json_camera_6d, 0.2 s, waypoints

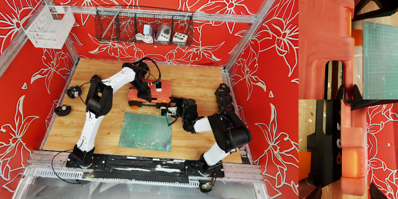R 131 20 964, -46 -43 78, 5 -88 -46, 61. L 3 -1 963, 48 65 59, -6 69 -72, 11. Camera 897, 2 -54 -84
{"right": {"position": [0.131, 0.020, 0.964], "rotation": [-0.889, 0.177, -0.423, 0.045, -0.884, -0.465], "gripper": 0.061}, "left": {"position": [0.003, -0.001, 0.963], "rotation": [0.876, -0.309, -0.371, -0.062, 0.690, -0.721], "gripper": 0.011}}

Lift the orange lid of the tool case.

{"right": {"position": [0.119, -0.007, 0.973], "rotation": [-0.890, 0.181, -0.419, 0.054, -0.869, -0.491], "gripper": 0.060}, "left": {"position": [0.003, -0.001, 0.963], "rotation": [0.882, -0.302, -0.362, -0.061, 0.688, -0.723], "gripper": 0.000}}
